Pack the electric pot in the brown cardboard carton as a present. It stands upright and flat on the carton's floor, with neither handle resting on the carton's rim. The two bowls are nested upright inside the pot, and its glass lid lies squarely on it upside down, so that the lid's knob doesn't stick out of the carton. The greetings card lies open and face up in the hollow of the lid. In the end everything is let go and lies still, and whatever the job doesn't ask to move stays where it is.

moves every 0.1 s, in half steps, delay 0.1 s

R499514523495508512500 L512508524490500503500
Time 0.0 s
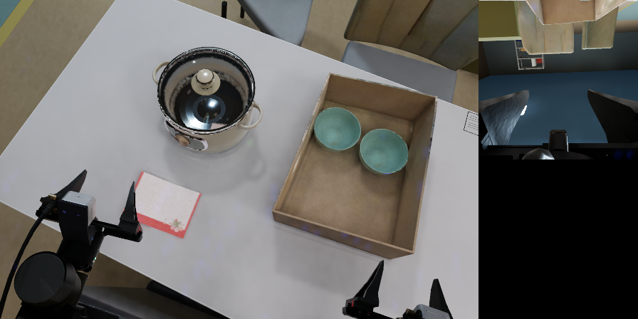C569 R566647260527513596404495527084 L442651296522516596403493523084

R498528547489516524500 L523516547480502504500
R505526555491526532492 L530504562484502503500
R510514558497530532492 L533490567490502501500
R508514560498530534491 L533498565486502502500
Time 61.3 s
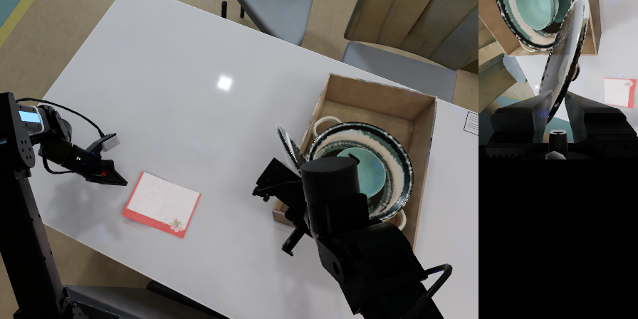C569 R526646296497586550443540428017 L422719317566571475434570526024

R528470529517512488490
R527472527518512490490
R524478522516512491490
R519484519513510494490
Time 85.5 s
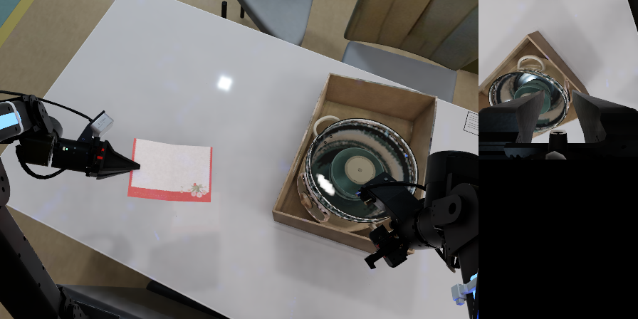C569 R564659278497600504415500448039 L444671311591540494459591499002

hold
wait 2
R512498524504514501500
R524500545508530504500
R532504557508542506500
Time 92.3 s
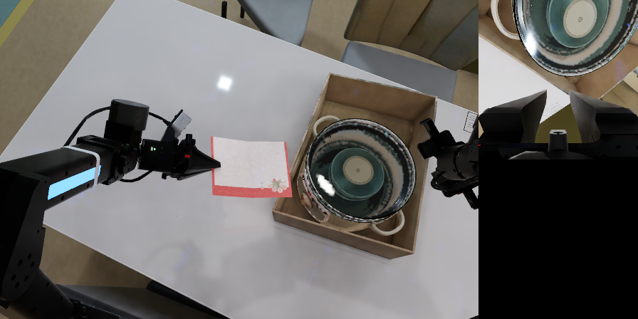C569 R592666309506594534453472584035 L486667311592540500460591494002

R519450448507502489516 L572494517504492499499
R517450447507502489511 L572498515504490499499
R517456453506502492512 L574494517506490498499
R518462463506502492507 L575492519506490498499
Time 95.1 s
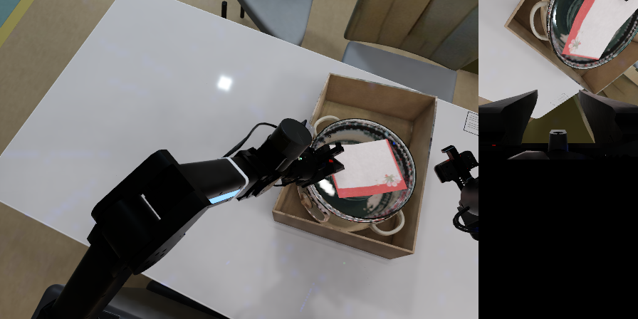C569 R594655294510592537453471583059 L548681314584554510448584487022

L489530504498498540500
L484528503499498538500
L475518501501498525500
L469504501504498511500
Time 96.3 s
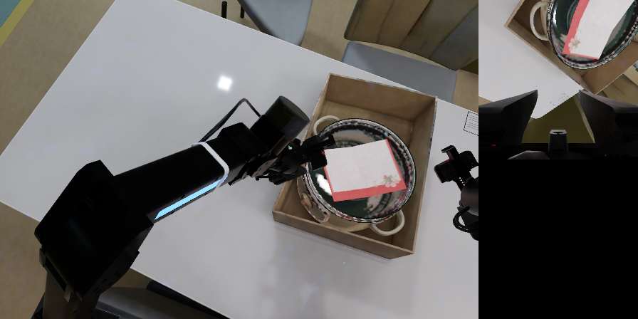C569 R594655294510592537453471583059 L534670312566574507427567484040

L473456500
L477464501504498499513
L480468502504498501513
L482464503506498498507
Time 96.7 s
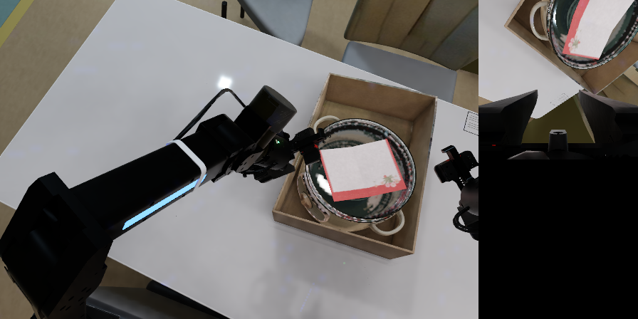C569 R594655294510592537453471583059 L527661310566575507427566484056

L485466507
L489472505
L491478505
L494480506
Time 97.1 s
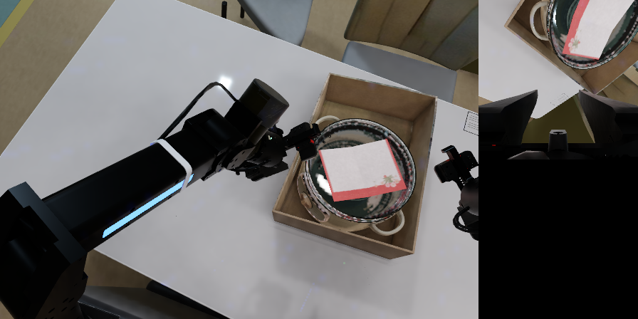C569 R594655294510592537453471583059 L524656310567574507427567484060

L492480507
L492480507
L494478506
L498486507
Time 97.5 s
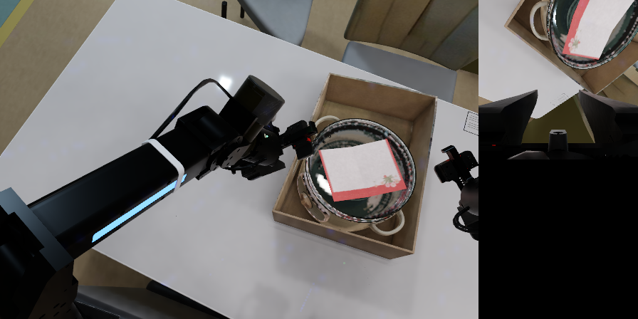C569 R594655294510592537453471583059 L523653309567574507427567484060

L500490508
L502490508
L503490510
L503492510
L503490510
L503490510
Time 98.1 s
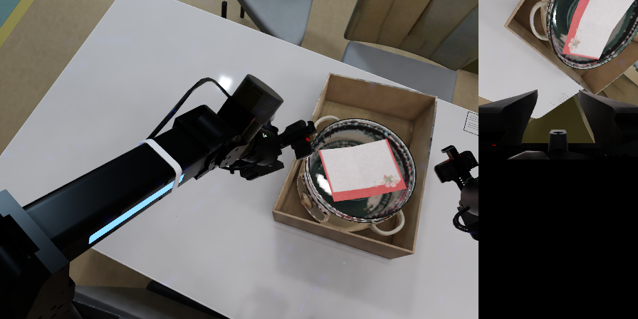C569 R594655294510592537453471583059 L522653309567574507427567484060

L500494508
L500498506
L501498504
hold
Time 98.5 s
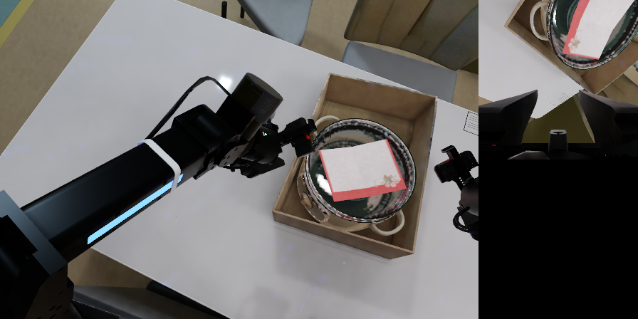C569 R594655294510592537453471583059 L522652310567574509428567485060

hold
hold
hold
hold
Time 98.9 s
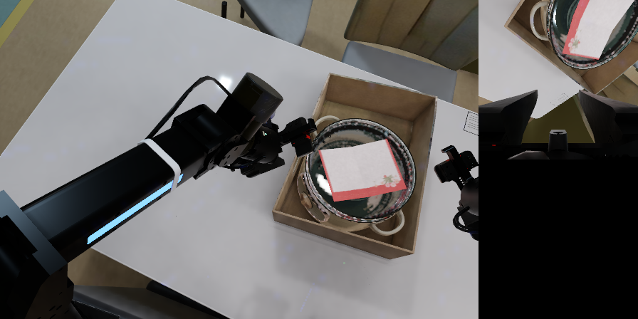C569 R594655294510592537453471583059 L522652310567574509428568485060

hold
hold
hold
hold
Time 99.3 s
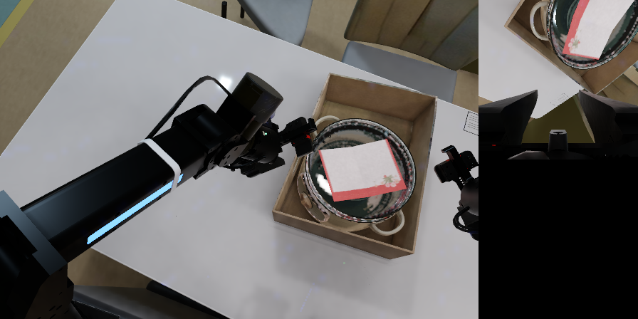C569 R594655294510592537453471583059 L522652310567574509428568485060

hold
hold
hold
hold
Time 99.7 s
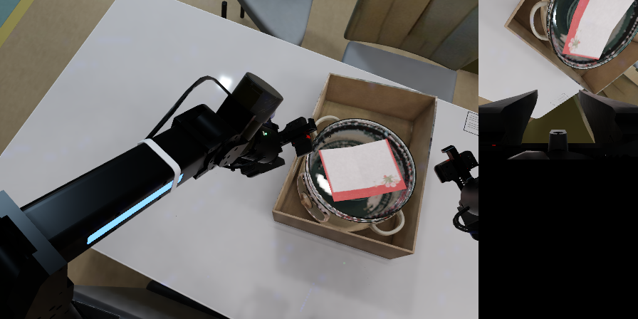C569 R594655294510592537453471583059 L523652310567574509428568485060

done
